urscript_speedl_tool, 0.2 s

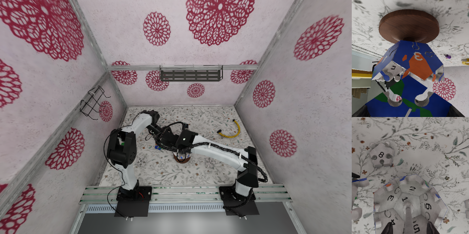R 46 606 296, 11 84 53, 98 -1 -18, 36. L -41 651 336, 71 63 -31, 40 0 92, 79. Camera 799, 0 77 64, 100 0 0

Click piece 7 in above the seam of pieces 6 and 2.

speedl(in_tool([-0.001, 0.002, -0.003, 0.00, 0.00, 0.00]), a=5) # right
rq_move(157) # right
speedl(in_tool([0.000, 0.000, 0.000, 0.00, 0.00, 0.00]), a=5) # left
rq_move(152) # left
